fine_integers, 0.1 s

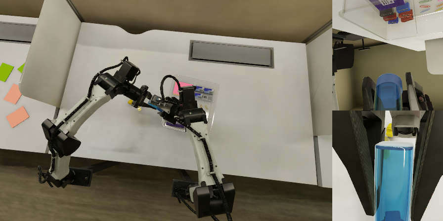R 359 -113 156, 17 66 -74, 96 -26 -2, 38. L 369 -83 178, -28 -83 -47, 92 -37 11, 22. Camera 199 -153 883, 21 2 -98, 11 -99 0
35942,-11309,15605,-20467,-15494,-7817,3850,36933,-8346,17788,19079,11983,-10457,2176

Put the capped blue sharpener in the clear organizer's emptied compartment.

35937,-11283,15807,-20445,-15521,-7832,3058,36933,-8346,17791,19079,11982,-10457,1588
